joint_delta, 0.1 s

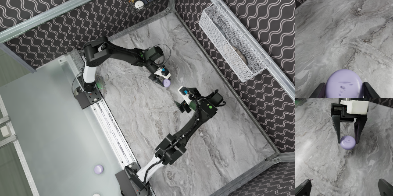R joints 17 130 119 -70 -54 -88, 414 -46 173, -13 81 -57, 96 25 14, 89. L joints -14 108 61 0 47 40, 403 87 94, 28 -80 -52, -95 -33 -1, 49. Camera 84 -261 1238, 15 26 -95, 87 -50 0

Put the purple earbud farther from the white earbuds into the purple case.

R500500500500500500501 L500364527343404410457
